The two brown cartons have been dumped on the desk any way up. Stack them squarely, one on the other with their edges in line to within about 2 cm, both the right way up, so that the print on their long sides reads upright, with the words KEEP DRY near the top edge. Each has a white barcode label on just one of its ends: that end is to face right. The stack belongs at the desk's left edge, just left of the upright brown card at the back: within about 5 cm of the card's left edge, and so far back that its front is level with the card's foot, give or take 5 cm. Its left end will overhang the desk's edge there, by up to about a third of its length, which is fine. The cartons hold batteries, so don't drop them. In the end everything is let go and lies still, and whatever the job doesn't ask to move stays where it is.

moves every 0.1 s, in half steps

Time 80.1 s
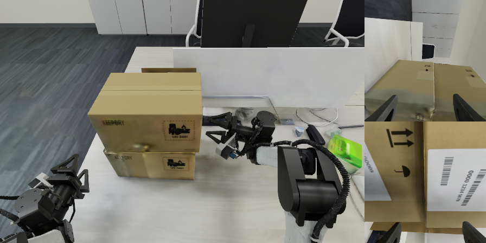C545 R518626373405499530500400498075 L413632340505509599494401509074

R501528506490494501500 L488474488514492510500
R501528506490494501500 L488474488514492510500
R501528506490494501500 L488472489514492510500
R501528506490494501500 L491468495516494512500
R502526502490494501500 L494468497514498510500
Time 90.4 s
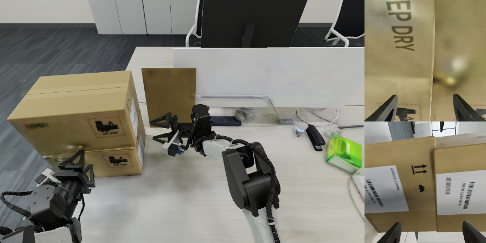C545 R468630372400502503498400507075 L416630344502505600498400505074

R600440482510520503500 L491486540
R606446479508522503500 L495486535
R606450475508522503500 L494486529504500501500
R607450473508522501500 L495488525
R605450473506524501500 L495488523504500501500
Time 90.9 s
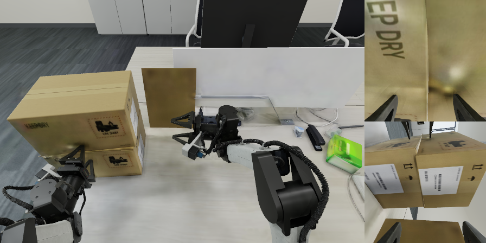C545 R488621365401502516499400505075 L416628347501503600499400503074

R605450473506524501500 L493484525
R597456474506524501500 L493482533
R592462477504522501500 L492482542
R580470481502520500500 L492480556506500501500
R570474484500518500500 L491482568
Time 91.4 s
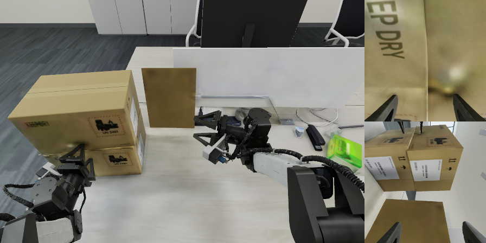C545 R506612359405501530500400501075 L415628349501503600499400503074

R553484491500514500500 L492482574
R540494495496512501500 L494482575
R526504500494508501500 L496482573
R519508503494506501500 L498484575
R515506506494504501500 L500484575
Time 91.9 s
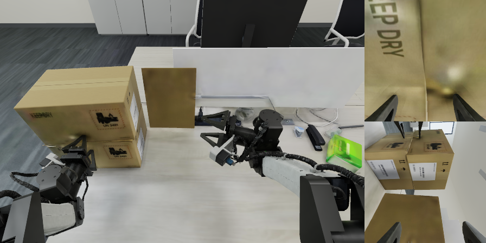C545 R511609357406500534500400500075 L413628358499502600500400502074

R515506506494504501500 L502486574
R513506508494504501500 L502488574
R513506506496504501500 L504488576
R513506506496504501500 L504490576
R513504506494504501500 L504490576
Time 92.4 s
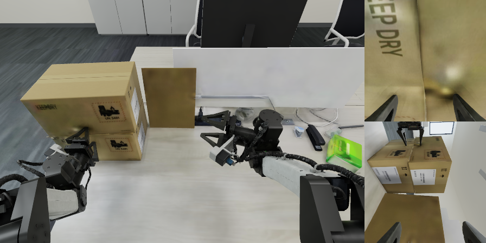C545 R511609357406500534500400500075 L412628367499501600500400501074

R513506506494504501500 L504492574
R513506506496504501500 L506492576
R513504508496504501500 L506494576
R513504506494504501500 L508494576
R513504506496504501500 L508494576
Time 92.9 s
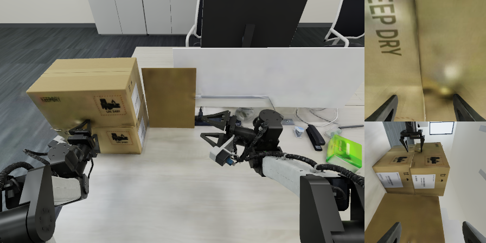C545 R511609357406500534500400500075 L411627376499501600500400501074

R513504506496504501500 L510496575
R513504506494504501500 L511498567
R513506506494504501500 L512498561
R513506508496504501500 L514506544498504498500
R513506508494504501500 L517514532495504497500
